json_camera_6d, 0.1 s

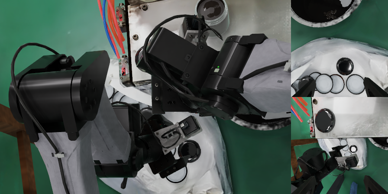R 63 -5 676, -15 6 99, 99 0 15, 80. L 72 101 907, 63 -6 77, 43 86 -28, 80. Camera 1013, -25 -30 -92
{"right": {"position": [0.063, -0.005, 0.676], "rotation": [-0.006, -0.998, 0.055, 0.989, 0.002, 0.146], "gripper": 0.080}, "left": {"position": [0.072, 0.101, 0.907], "rotation": [0.648, -0.508, -0.568, 0.428, 0.859, -0.281], "gripper": 0.080}}

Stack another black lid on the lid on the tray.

{"right": {"position": [0.087, -0.002, 0.638], "rotation": [0.143, -0.967, 0.209, 0.951, 0.193, 0.241], "gripper": 0.086}, "left": {"position": [0.077, 0.115, 0.928], "rotation": [0.764, -0.492, -0.417, 0.370, 0.864, -0.343], "gripper": 0.080}}
